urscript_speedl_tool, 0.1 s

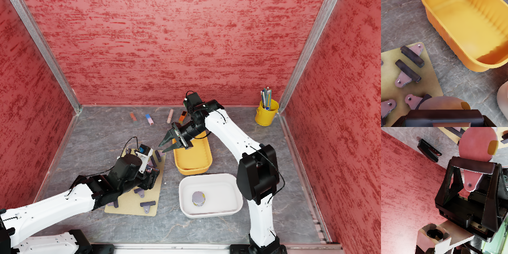R -91 645 433, -81 50 -29, 51 38 -77, 19. L -151 745 396, 37 66 65, 90 -7 -44, 58. Camera 888, 0 77 63, 100 0 0

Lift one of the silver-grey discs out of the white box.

speedl(in_tool([0.042, -0.014, -0.024, -0.18, 0.29, 0.21]), a=5) # right
rq_move(205) # right
speedl(in_tool([0.001, -0.003, 0.016, 0.06, 0.03, -1.56]), a=5) # left
rq_move(207) # left
